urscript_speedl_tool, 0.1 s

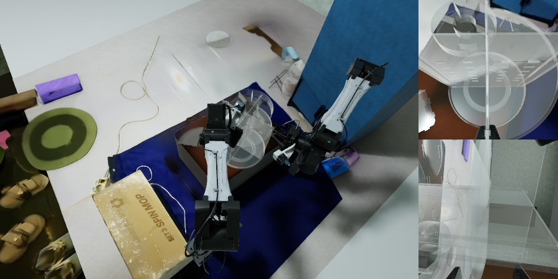R 258 791 514, -83 14 54, -14 -99 4, 46. L 93 739 487, 42 70 58, 81 0 -59, 4. Camera 1023, 0 86 52, 100 0 0

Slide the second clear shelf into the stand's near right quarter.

speedl(in_tool([0.004, -0.013, -0.029, 0.06, 0.14, -0.12]), a=5) # right
rq_move(127) # right
speedl(in_tool([0.000, 0.000, 0.000, 0.00, 0.00, 0.00]), a=5) # left
rq_move(255) # left
